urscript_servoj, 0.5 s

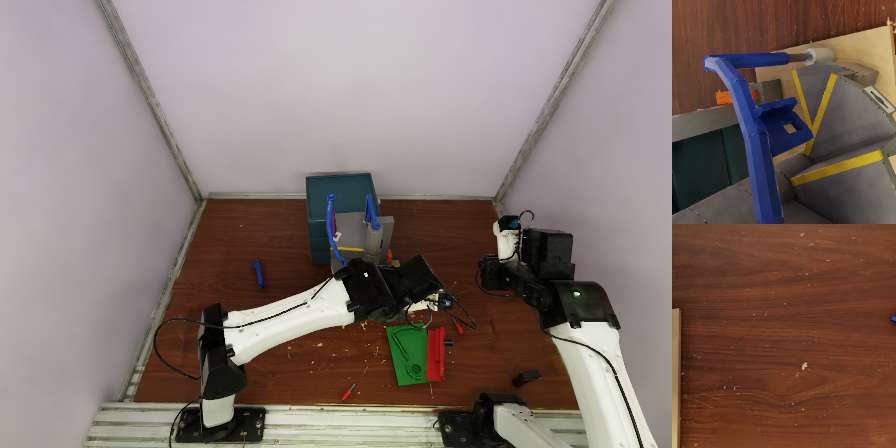R joints -1 56 68 -57 -1 -1, 281 -304 273, 71 1 -71, 1 -100 0, 27. L joints -70 107 110 -61 -27 38, 236 -90 246, 59 -27 -76, -78 6 -62, 9. Camera -110 35 874, 64 1 -77, 2 -100 0
servoj([-0.0205, 0.9734, 1.1839, -0.9970, -0.0096, -0.0118]) # right
rq_move(185) # right
servoj([-1.2222, 1.8656, 1.9277, -1.0642, -0.4778, 0.6683]) # left
rq_move(231) # left

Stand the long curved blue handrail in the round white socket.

rq_move(186) # right
servoj([-1.2232, 1.8421, 1.8250, -0.9806, -0.4791, 0.6649]) # left
rq_move(255) # left
